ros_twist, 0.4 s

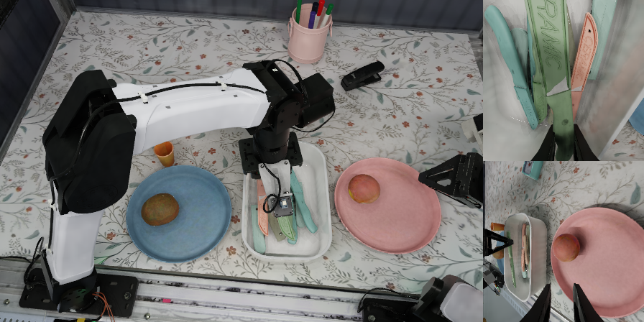R 213 -293 138, 38 59 -71, 4 -78 -63, 24. L 232 -21 75, 2 -4 -100, -23 97 -4, 19. Camera -105 2 703, 50 4 -87, 9 -100 0

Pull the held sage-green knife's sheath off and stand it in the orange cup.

right_twist: {linear: {x: 0.004, y: 0.088, z: 0.071}, angular: {x: 0.22, y: -0.33, z: 0.15}}
right_gripper: {position: 0.025}
left_twist: {linear: {x: -0.047, y: 0.056, z: 0.042}, angular: {x: -0.33, y: -0.33, z: 0.38}}
left_gripper: {position: 0.000}
